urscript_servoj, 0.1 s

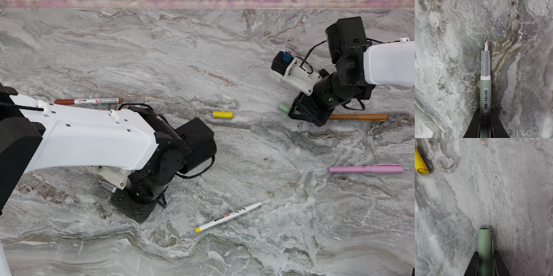R joints 10 117 71 -23 -21 -43, 417 -166 14, 26 42 -87, 84 -54 -1, 17. L joints -49 105 57 -50 -19 -112, 216 142 14, 16 32 -93, 89 -46 0, 10. Camera -111 0 724, 54 2 -84, 2 -100 -1
servoj([0.1802, 2.0453, 1.2394, -0.3945, -0.3751, -0.7539]) # right
rq_move(210) # right
servoj([-0.8531, 1.8277, 1.0024, -0.8760, -0.3392, -1.9517]) # left
rq_move(227) # left

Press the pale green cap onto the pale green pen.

servoj([0.1791, 1.9674, 1.3024, -0.5391, -0.3773, -0.7616]) # right
rq_move(255) # right
rq_move(255) # left
